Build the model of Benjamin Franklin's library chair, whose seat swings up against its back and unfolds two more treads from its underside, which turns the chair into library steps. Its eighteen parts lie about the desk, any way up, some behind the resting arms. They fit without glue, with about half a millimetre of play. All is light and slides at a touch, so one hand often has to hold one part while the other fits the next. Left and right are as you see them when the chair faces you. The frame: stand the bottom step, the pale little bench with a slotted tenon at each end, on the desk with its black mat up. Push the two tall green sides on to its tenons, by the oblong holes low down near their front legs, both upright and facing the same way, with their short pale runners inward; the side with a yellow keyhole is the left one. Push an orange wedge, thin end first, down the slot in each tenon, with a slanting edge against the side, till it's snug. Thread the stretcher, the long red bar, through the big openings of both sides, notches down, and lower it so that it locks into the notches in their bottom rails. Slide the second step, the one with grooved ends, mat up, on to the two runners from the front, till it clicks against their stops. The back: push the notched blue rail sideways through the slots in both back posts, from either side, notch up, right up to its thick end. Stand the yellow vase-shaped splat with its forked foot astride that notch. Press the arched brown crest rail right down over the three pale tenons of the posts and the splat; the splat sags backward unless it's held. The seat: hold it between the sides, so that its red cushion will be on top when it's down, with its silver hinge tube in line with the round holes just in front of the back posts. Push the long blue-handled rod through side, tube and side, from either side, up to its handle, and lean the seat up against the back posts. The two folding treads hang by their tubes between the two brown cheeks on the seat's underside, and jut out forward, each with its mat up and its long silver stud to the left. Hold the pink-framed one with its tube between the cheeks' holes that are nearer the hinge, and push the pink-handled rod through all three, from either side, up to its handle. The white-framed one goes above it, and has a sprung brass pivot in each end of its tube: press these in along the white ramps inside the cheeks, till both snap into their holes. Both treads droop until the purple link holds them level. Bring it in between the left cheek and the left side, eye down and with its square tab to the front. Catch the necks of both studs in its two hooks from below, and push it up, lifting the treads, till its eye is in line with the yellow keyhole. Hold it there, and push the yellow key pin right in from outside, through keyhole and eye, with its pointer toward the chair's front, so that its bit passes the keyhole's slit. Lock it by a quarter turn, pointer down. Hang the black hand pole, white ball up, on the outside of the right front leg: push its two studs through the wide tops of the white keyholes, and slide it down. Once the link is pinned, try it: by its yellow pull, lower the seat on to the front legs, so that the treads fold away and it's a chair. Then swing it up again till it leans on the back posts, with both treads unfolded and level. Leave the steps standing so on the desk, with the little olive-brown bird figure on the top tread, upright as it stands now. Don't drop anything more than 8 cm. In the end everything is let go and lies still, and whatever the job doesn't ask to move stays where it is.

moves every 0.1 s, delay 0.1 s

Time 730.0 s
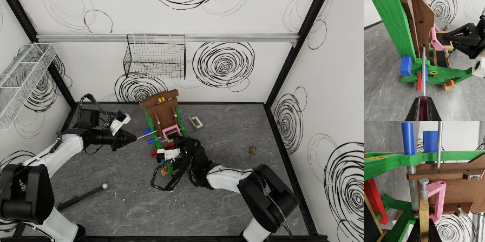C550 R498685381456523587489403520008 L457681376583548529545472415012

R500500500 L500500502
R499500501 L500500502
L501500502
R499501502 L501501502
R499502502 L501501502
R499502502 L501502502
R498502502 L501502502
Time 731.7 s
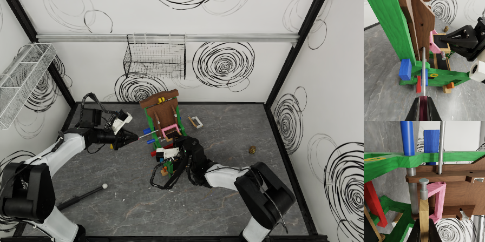C550 R497685383456523587489403520008 L458681377583548529545472415012

hold
hold
hold
hold
hold
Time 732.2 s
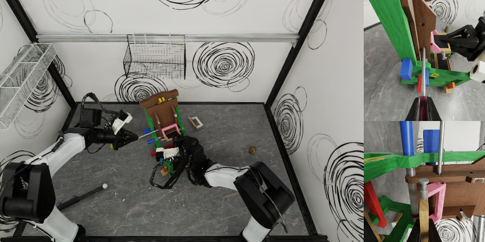C550 R497685383456523587489403520008 L458681378583548529546473415012

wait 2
R499500501
R499501501 L501500500
R499501502
R499501502
R499501502 L501500500
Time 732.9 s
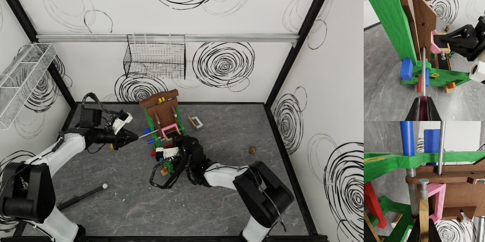C550 R496686383456523587488403520008 L458681378582548529546473415012

R499501502
L502500500
R499501502
R499500502
R498500502 L501500500
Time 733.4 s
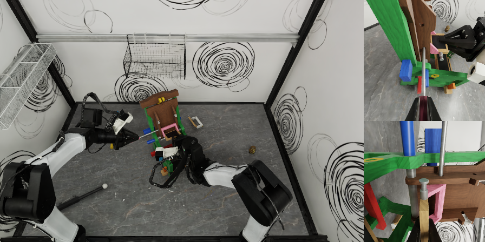C550 R496686384456523587488403520008 L459681378582548529546473415012

R499500502
R499501502 L501500500
R499501502
R499501502
R499501502
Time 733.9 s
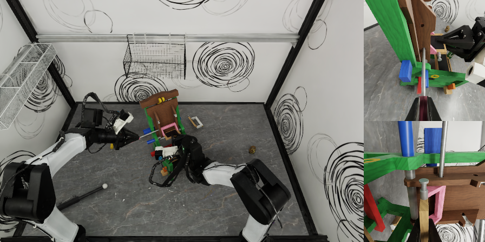C550 R495686385456523587488403520008 L459681378582548529546473416012

R499501502
hold
hold
hold
hold
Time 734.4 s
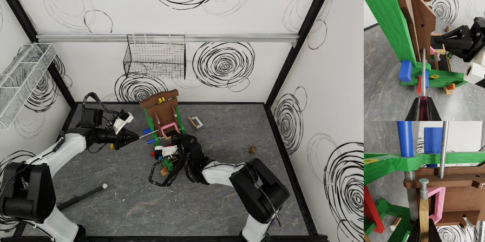C550 R495686386456523587488403520008 L459681378582548529546473416012

L501500501
L502500501
L502500502
L503500502
L503500502
L503500502
L502499502
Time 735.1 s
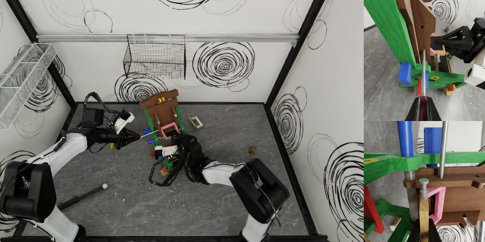C550 R495686386456523587488403520008 L460681378583548529546473415012

L502499502
L502499502
L502500502
L503500502
L503500502
